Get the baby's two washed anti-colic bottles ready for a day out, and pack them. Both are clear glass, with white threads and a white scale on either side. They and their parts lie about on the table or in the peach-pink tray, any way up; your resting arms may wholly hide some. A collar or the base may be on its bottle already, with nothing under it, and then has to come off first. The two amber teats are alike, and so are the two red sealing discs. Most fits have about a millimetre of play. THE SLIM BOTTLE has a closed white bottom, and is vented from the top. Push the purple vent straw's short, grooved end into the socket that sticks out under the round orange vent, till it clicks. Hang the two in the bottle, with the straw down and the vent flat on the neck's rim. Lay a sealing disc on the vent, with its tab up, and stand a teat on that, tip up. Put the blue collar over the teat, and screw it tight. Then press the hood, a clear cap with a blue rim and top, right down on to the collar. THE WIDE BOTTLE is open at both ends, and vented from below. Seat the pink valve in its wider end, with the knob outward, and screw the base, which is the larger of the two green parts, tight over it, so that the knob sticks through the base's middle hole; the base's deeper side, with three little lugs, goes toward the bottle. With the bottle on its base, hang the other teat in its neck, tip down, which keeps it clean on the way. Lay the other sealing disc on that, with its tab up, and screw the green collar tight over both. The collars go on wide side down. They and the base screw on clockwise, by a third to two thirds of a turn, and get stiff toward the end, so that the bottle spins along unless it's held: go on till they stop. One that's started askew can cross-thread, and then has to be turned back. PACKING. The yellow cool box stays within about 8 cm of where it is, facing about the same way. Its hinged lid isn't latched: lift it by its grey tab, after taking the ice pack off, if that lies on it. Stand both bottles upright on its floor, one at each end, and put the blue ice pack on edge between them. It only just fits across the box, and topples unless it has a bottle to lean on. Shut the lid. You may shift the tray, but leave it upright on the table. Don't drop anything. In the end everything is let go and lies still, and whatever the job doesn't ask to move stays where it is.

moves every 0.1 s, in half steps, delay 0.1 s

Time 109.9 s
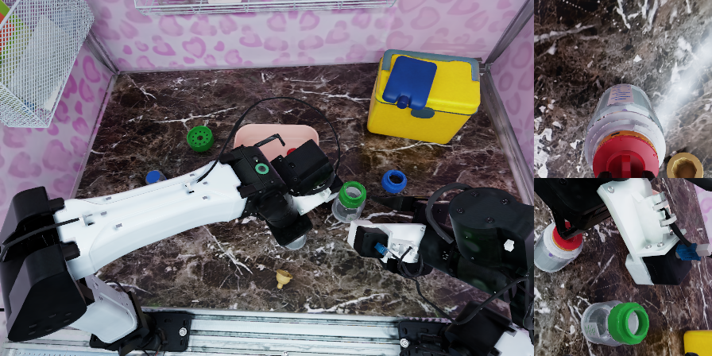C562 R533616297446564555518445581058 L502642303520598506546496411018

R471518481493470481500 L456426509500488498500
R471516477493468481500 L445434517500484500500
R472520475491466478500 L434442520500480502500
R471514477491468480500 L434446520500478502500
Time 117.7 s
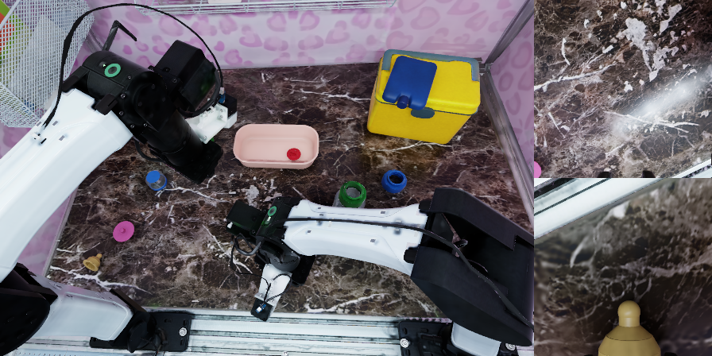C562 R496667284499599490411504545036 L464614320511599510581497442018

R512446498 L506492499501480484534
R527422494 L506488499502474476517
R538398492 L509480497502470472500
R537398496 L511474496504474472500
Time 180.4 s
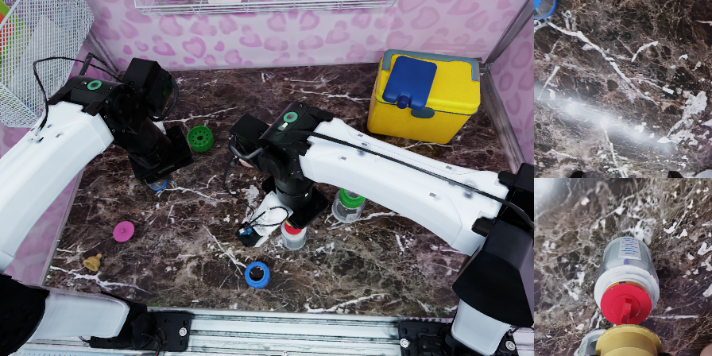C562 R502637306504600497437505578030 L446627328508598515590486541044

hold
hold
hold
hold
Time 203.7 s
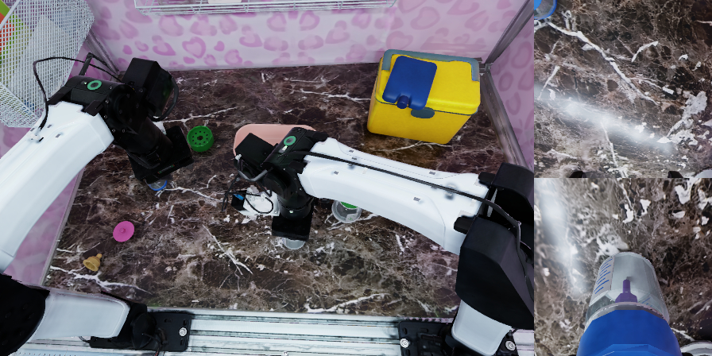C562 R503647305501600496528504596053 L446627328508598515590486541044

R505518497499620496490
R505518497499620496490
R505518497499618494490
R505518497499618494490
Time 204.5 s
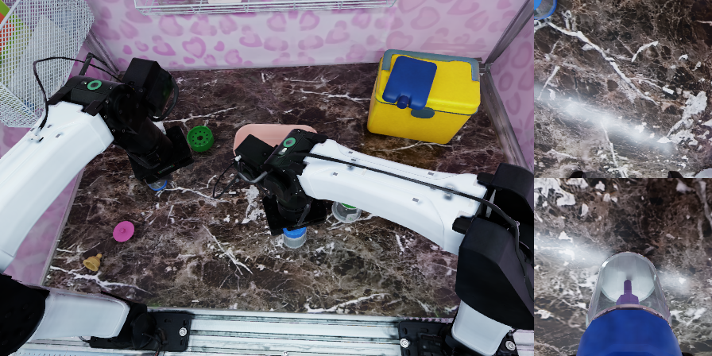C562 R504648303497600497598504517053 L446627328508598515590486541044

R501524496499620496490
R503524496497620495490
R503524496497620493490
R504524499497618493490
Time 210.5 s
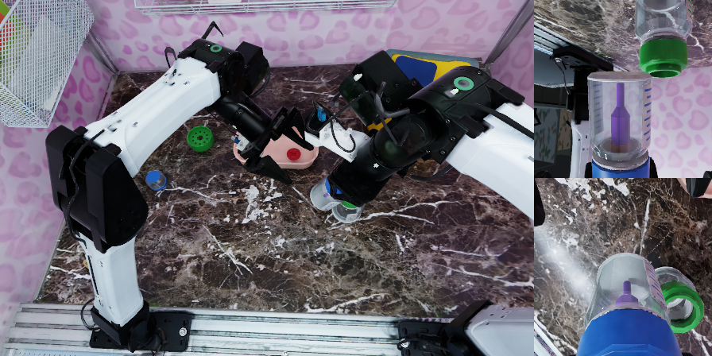C562 R525618312471595511564511576052 L504620324572557460549499587081

R491490509505500505490
R493494507
R495496505
R497496504
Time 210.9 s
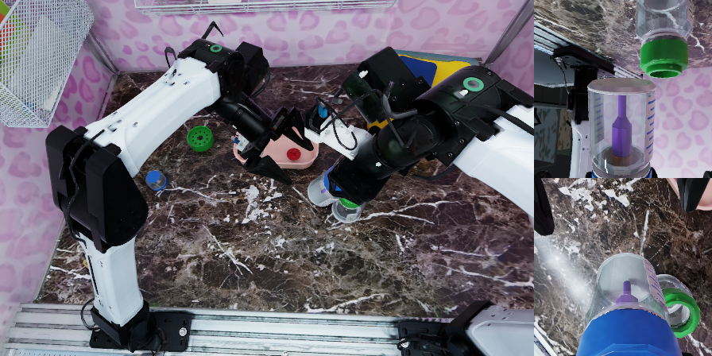C562 R524616313469594513564510576052 L504620324572557460549499587081

R498496502
hold
hold
hold
hold
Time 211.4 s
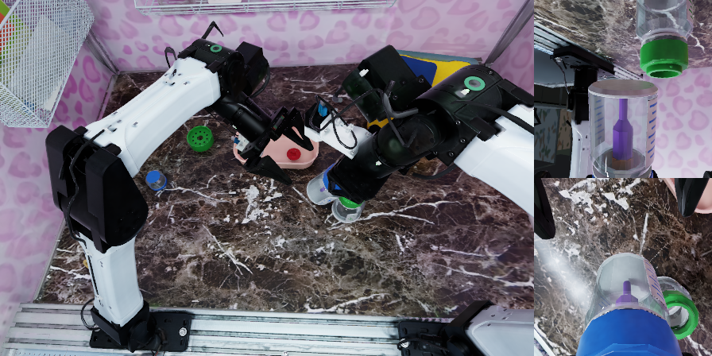C562 R524616313468594514564510576052 L504620324572557460549499587081

hold
hold
L512512490504498503500
L526526480505496507500
L532534475505494507500
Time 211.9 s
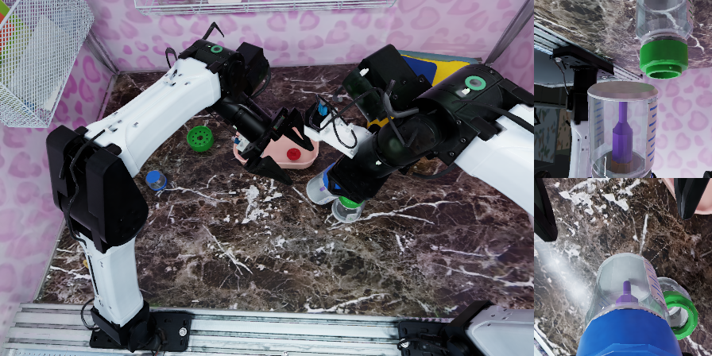C562 R524616313468594514564510577052 L505622324571558459549501587081

L534522477510494504500
L523500496514494498500
L518492503515494496500
L515494505513494496500
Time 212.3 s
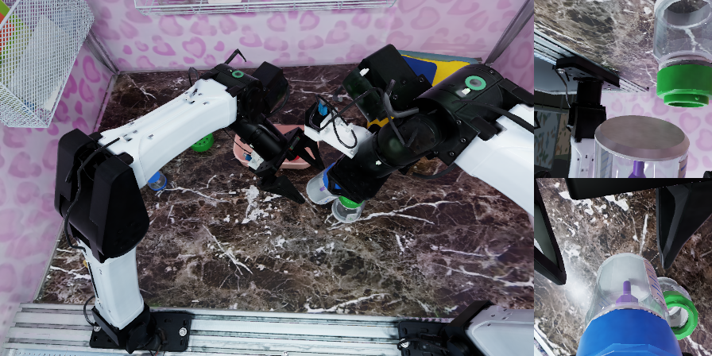C562 R524616313468594514564510576052 L510628318568560459549504587081

L516500499509496497500
L515500496509496497500
L515496494509498497500
L513498496509498497500
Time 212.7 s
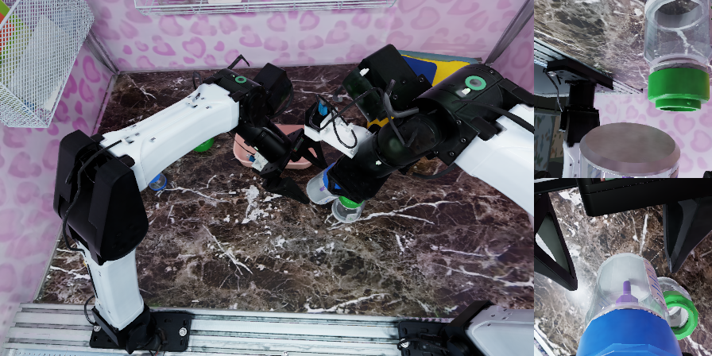C562 R524616313468594514564510576052 L512630318569561461548503588081

L512496498509498497500
L511496498509498497500
L509496495507498497500
L509496497507498497500
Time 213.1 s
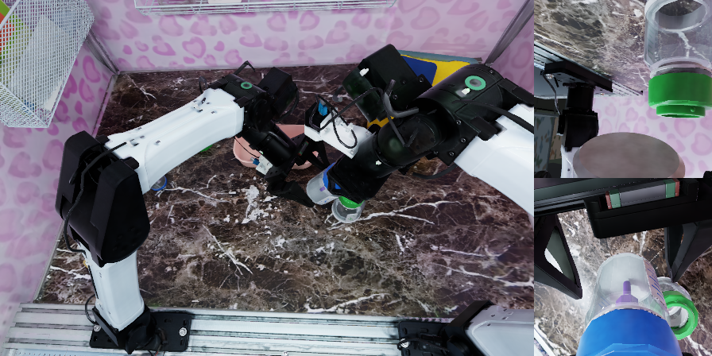C562 R524616313468594514564510576052 L514631317569561461547503588081

L504492499507498495500
L502490500509498495500
L502488500509498497500
L502484500509498495500
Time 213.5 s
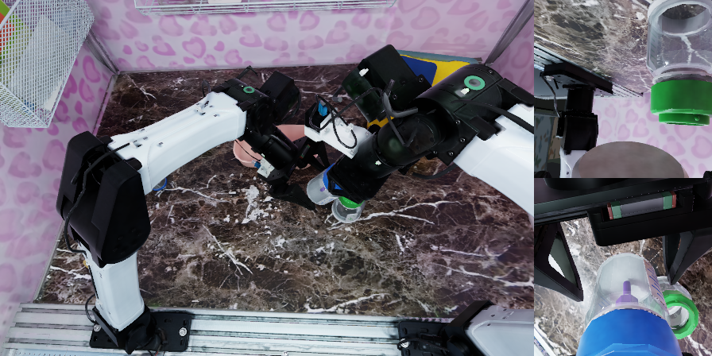C562 R524616313468594514564510576052 L514632317569561461547504588081

L502482500509500495500
L500482500509500495500
L500484500507500497500
L500490500
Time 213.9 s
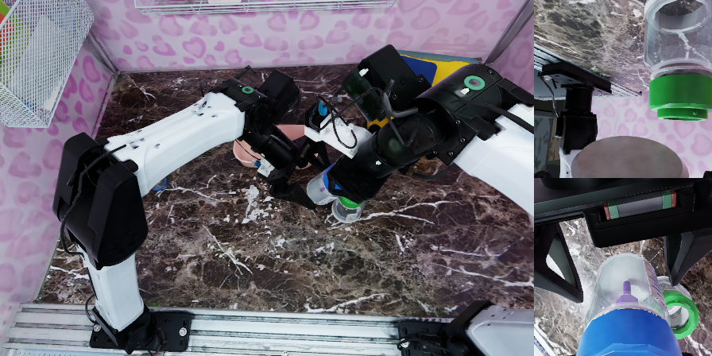C562 R524616313468594514564510576052 L515631317570561462547501588081

hold
L500504500
L500504500
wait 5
L500502500498500500460
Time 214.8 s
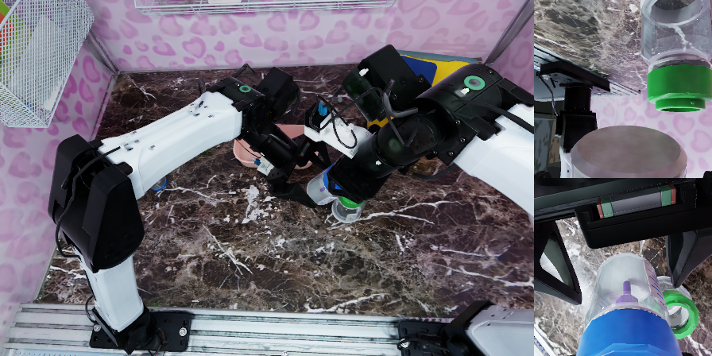C562 R524616313468594514564510576052 L515630317570561463547499588081

L500502500498500500460
L500502500498500500460
L500502500498500500460
L500502500498500500460
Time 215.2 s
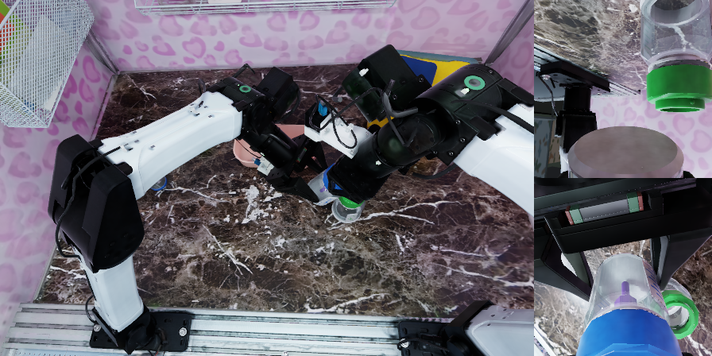C562 R524616313468594514564510576052 L515630317570561464547499588055

L500502500498500500460
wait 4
R500502502491526505490
R498502502482552511490
R498502502473574516490
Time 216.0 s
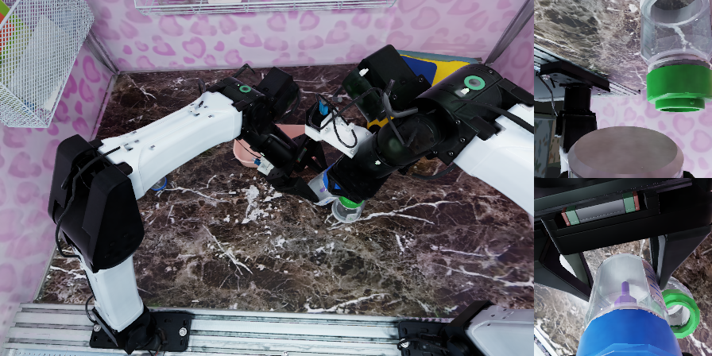C562 R524616313468594514568512573053 L515630317570561464547499588055

R498502502469586517490
R498502502467592519490
R496502501467594519490
R495502503467598519490
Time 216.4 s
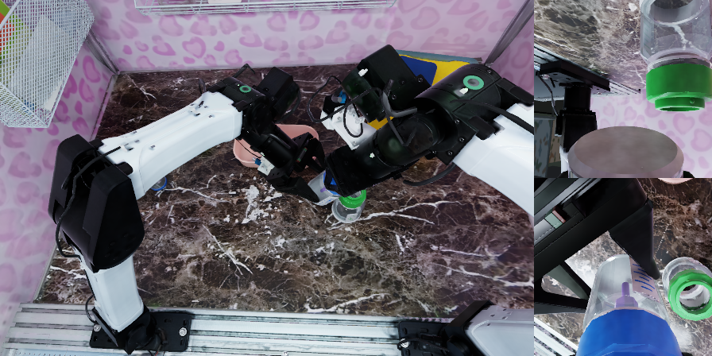C562 R524616312467593514588526539052 L515630317570561463547499588055

R497502504466598521490
R495502503466600521490
R495502503466598521490
R495502503466600521490
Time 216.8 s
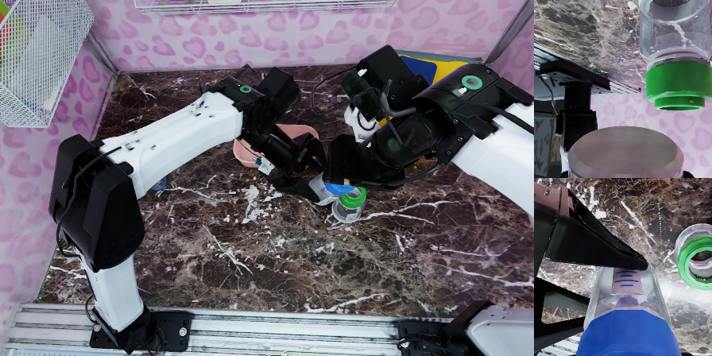C562 R524616312465593514593536492052 L515630317570561463547498588055

R495502505466600521490
R495502505466600521490
R495502505466600521490
R495500505466600521490
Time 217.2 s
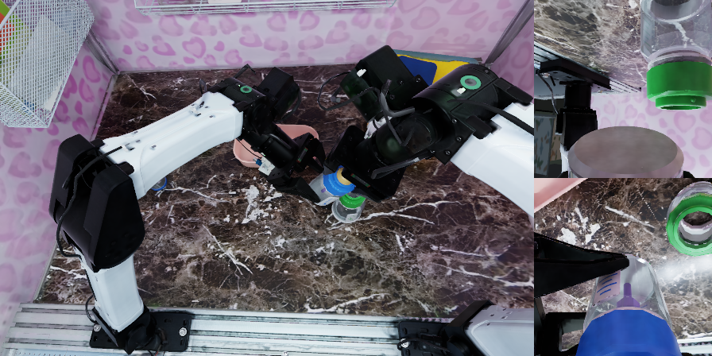C562 R523616311465592515576538447052 L515630316571560463547499588055

R500500500500500500490
R500500500500500500490 L501502506
L502500511
L499500506
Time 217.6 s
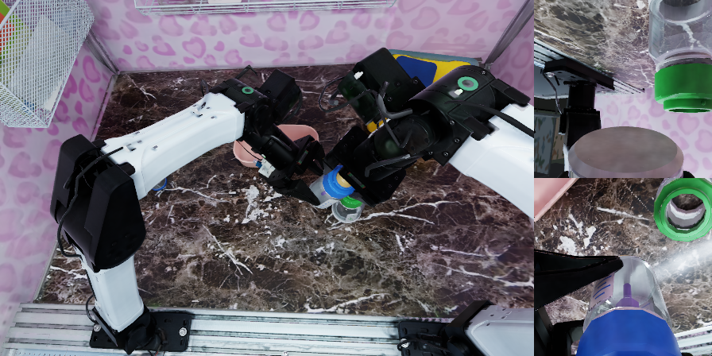C562 R523617310466593515569536437053 L515630315570561461548501588055

L499500504
L497500504502498500516
L497500504502498500516
L498500502502498502515
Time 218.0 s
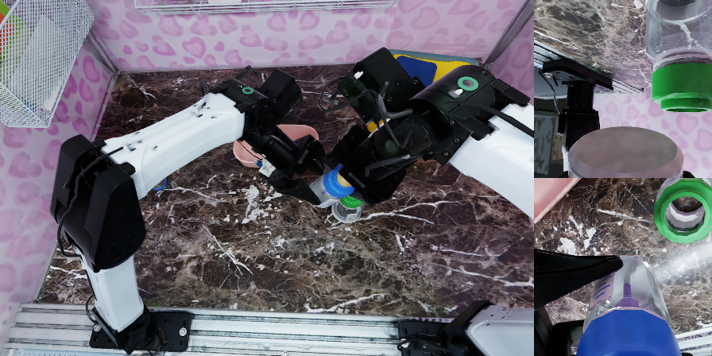C562 R523617310466593515569536437053 L515630316570561462547500588063

L498496500
L498494498
L499494496
L499494496
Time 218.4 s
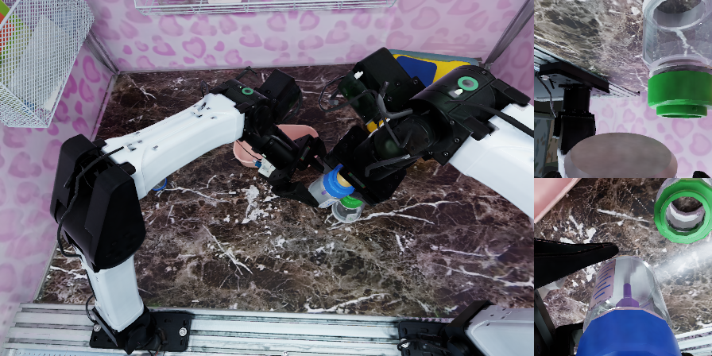C562 R523617310466593515569536437053 L515631316570562463546501589070

L498494498
L500494498
L500494498
L500494498
L500494498
L500494498
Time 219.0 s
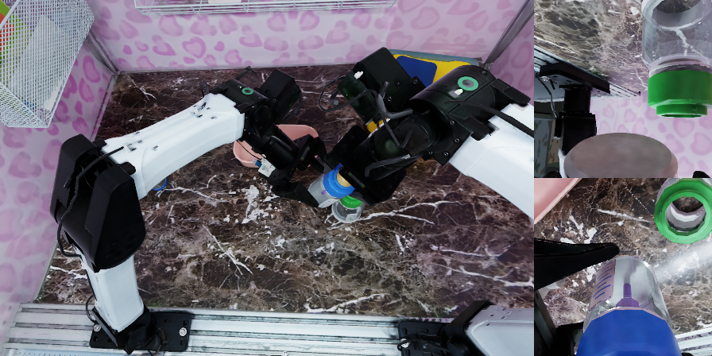C562 R523617310466593515569536437053 L515631316570562463547500588070

L500494498
L500494498
L500494498
L500494498
L500494498
L500496498
hold
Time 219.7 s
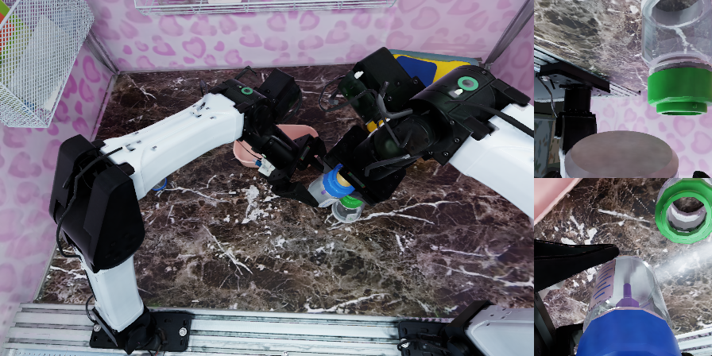C562 R523617310466593516569536437053 L515631316570562463547499588070

hold
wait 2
L480484511
L460468520502500502500
R498520477497494493490 L443464525507500505500
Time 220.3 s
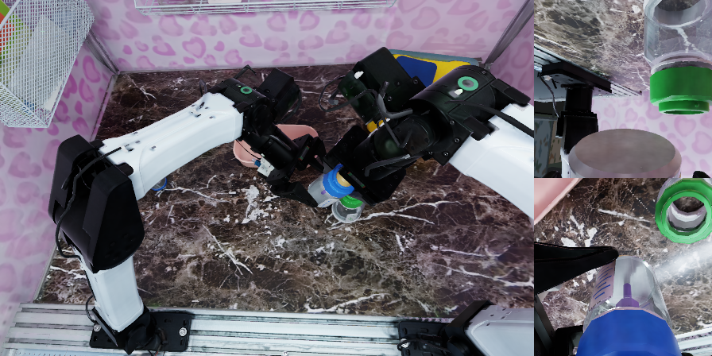C562 R523617310466593515569536437053 L514630317569562463547500588070

R495540453494486487490 L435468524511500510500
R495550442491484482490 L440482510510502514500
R505556432489482478490 L441496505515504521500
R515554434494484475490 L439506502518502525500
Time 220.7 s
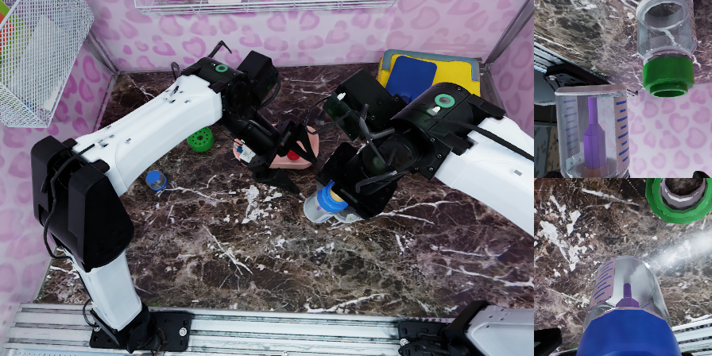C562 R520621304468594509575531441053 L506624320568565467546497589070

R520560428495482471490 L435510504522502528500
R526560425495480471490 L430514505523500530500
R532558428497480469490 L426524504525500534500
R537556433497482469490 L426530504523500534500
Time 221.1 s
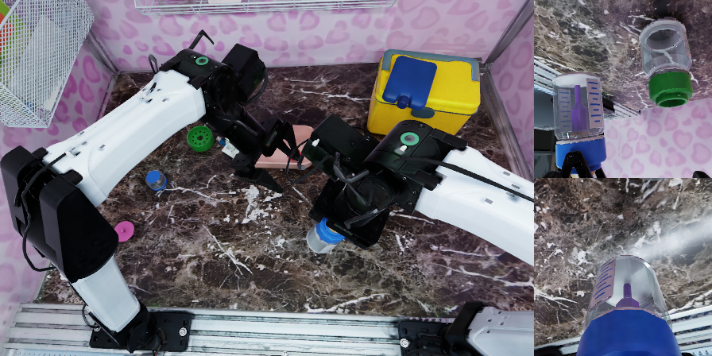C562 R520630293479598501584519450053 L498622320561575474548491588070

R538560439499482469490 L418532507526500539500
R542564442499482469490 L409532510529498543500
R537548461502488476490 L428528509525498536500
R534540475503494482490 L423528510526498537500
